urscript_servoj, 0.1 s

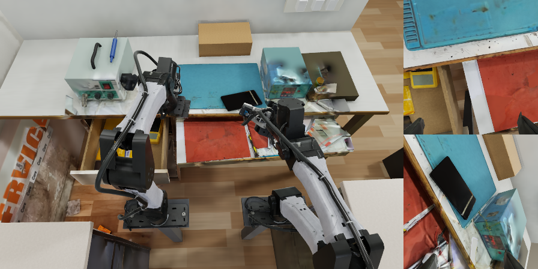R joints 8 46 36 -23 -1 -61, 287 -159 204, 84 14 -53, 54 -41 74, 59. L joints -9 90 74 -58 2 2, 334 148 147, 27 -7 -96, -19 -98 2, 84. Camera -162 43 871, 48 1 -87, -2 -100 -2
servoj([0.1428, 0.7992, 0.6357, -0.4049, -0.0120, -1.0611]) # right
rq_move(92) # right
servoj([-0.1592, 1.5660, 1.2953, -1.0210, 0.0351, 0.0274]) # left
rq_move(21) # left

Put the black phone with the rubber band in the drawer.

servoj([-0.0152, 0.7935, 0.6435, -0.4357, -0.0826, -0.9656]) # right
rq_move(90) # right
servoj([-0.2427, 1.6227, 1.3660, -0.9816, 0.0821, 0.1821]) # left
rq_move(2) # left
